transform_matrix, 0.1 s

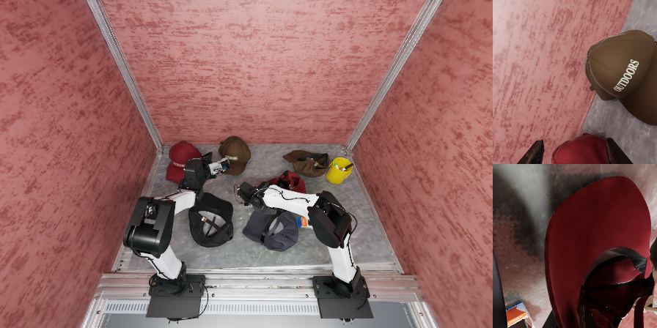R 330 -75 81, 49 -43 -76, 86 8 51, 12. L 484 211 192, 94 -24 -23, -31 -36 -88, 48. Camera -117 60 890, 63 -1 -77, 1 -100 1
right matrix: 0.159 0.855 0.494 0.330 0.901 0.079 -0.427 -0.075 -0.404 0.512 -0.758 0.081; gripper: 0.012
left matrix: -0.127 -0.306 0.943 0.484 -0.901 -0.361 -0.238 0.211 0.414 -0.881 -0.230 0.192; gripper: 0.048

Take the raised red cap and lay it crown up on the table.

right matrix: 0.163 0.853 0.496 0.331 0.904 0.072 -0.421 -0.075 -0.395 0.517 -0.759 0.091; gripper: 0.000
left matrix: -0.369 -0.287 0.884 0.448 -0.875 -0.212 -0.434 0.210 0.312 -0.934 -0.173 0.195
